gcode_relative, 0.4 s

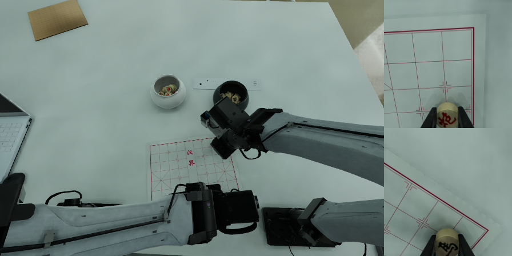R 231 -96 16, 15 15 -98, 68 -73 -1, 25. L 41 -68 25, 3 -23 -97, -99 -10 0, 24. Camera 58 -3 561, 40 1 -92, 2 -100 -1

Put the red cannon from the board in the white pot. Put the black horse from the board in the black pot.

T1 G91 G1 X6.9 Y-2.6 Z28.6 A-0.7 B0.7 C-0.8 S13.8
T2 G91 G1 X30.5 Y12.1 Z32.6 A-0.8 B-0.3 C3.5 S13.5
